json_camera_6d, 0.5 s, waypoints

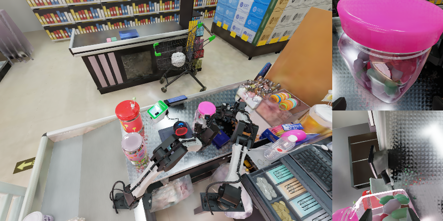R 369 -5 1042, -84 -25 48, 9 80 59, 39. L 268 90 925, 22 -48 85, 97 7 -21, 94. Camera 842, -2 -64 -76
{"right": {"position": [0.369, -0.005, 1.042], "rotation": [0.533, -0.542, 0.650, 0.093, 0.801, 0.591], "gripper": 0.039}, "left": {"position": [0.268, 0.090, 0.925], "rotation": [-0.047, -0.875, -0.481, 0.975, 0.065, -0.214], "gripper": 0.094}}

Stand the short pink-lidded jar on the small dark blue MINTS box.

{"right": {"position": [0.352, -0.014, 1.024], "rotation": [0.496, -0.584, 0.643, 0.074, 0.766, 0.639], "gripper": 0.038}, "left": {"position": [0.277, 0.079, 0.942], "rotation": [-0.115, -0.865, -0.489, 0.962, 0.027, -0.272], "gripper": 0.094}}
